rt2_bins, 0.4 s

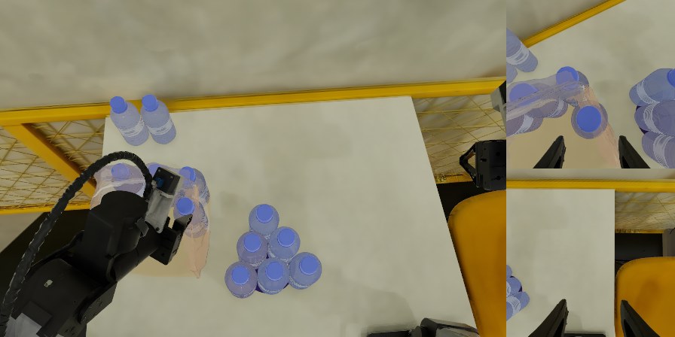R 273 -353 307, 46 0 -89, 0 -100 0, 51. L 260 139 189, 59 -38 -72, -54 -84 0, 51. Camera 68 14 821, 39 -3 -92, -7 -100 0

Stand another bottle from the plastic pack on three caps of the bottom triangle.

0 128 128 128 128 128 128 113 129 128 127 128 128 129 112
